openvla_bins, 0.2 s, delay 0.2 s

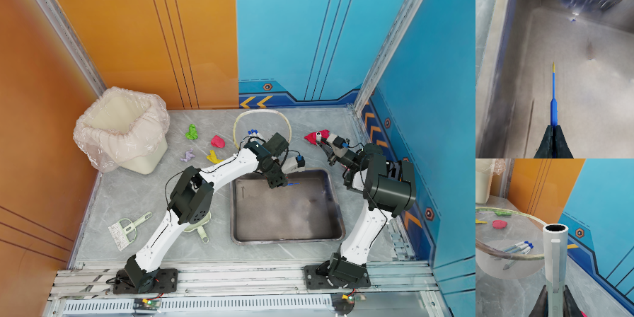R 307 -66 945, -73 -56 40, 62 -78 3, 14. L 175 94 954, 54 51 67, 16 72 -68, 5. Camera 912, -2 -55 -84

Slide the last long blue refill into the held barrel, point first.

128 128 128 128 128 128 0 118 124 114 111 113 109 0
